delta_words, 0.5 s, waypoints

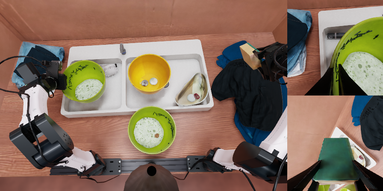R 377 517 346, -19 67 71, 49 69 -52, 55. L -410 718 391, 8 74 67, 99 -1 -10, 7. Camera 887, -3 93 38, 100 4 0

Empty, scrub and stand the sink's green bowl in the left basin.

R right 2 down 1 tipaway 0 close 40 L left 4 down 29 tipnear 2 tipright 3 close 7
